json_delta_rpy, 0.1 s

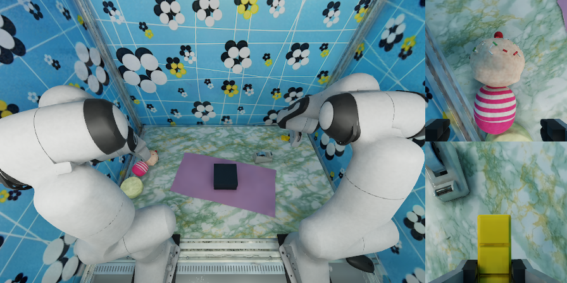R 539 -374 113, 0 3 -100, 98 -20 0, 27. L 398 466 139, 0 0 -100, -47 -88 0, 78. Camera -114 66 881, 63 1 -77, 0 -100 -1

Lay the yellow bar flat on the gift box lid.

{"right": {"position": {"x": -6.8, "y": 12.4, "z": 0.3}, "rotation": {"roll": 0.0, "pitch": 0.1, "yaw": 0.4}, "grip": 0.29}}
